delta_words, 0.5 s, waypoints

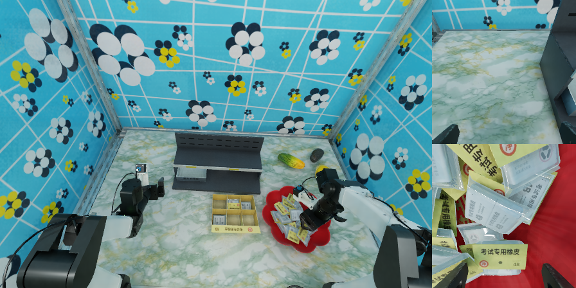R 375 747 296, -2 100 2, 86 1 50, 69. L -244 715 448, 1 40 92, 100 -1 -1, 93. Camera 797, 2 74 67, 100 -3 0

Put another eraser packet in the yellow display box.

R left 4 down 16 near 4 tipaway 1 ccw 1 tipleft 1 open 1 L right 0 tipaway 0
